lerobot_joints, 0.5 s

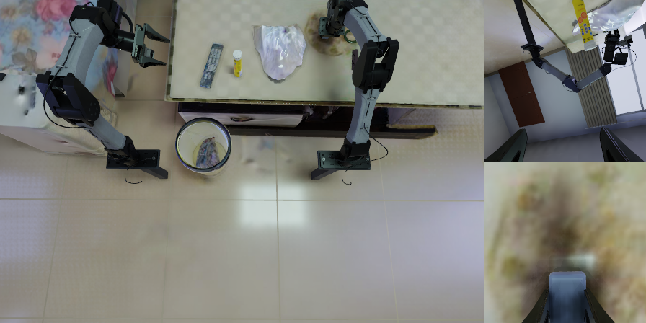R joints 8 132 114 -48 3 8, 541 -366 487, 40 0 -92, -1 -100 -1, 31. L joints -6 97 90 -80 72 -76, 292 239 698, -8 -95 -31, 94 -18 28, 71. Camera -222 -12 1409, 21 0 -98, 1 -100 0
{"right_j1.pos": 7.6, "right_j2.pos": 132.3, "right_j3.pos": 114.0, "right_j4.pos": -48.5, "right_j5.pos": 2.9, "right_j6.pos": 7.6, "right_grip.pos": 34, "left_j1.pos": -5.9, "left_j2.pos": 97.1, "left_j3.pos": 90.1, "left_j4.pos": -79.8, "left_j5.pos": 71.8, "left_j6.pos": -75.7, "left_grip.pos": 76}

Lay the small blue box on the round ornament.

{"right_j1.pos": 7.6, "right_j2.pos": 132.1, "right_j3.pos": 112.7, "right_j4.pos": -48.2, "right_j5.pos": 3.0, "right_j6.pos": 7.0, "right_grip.pos": 0, "left_j1.pos": -5.9, "left_j2.pos": 97.1, "left_j3.pos": 90.1, "left_j4.pos": -79.8, "left_j5.pos": 71.8, "left_j6.pos": -75.7, "left_grip.pos": 77}
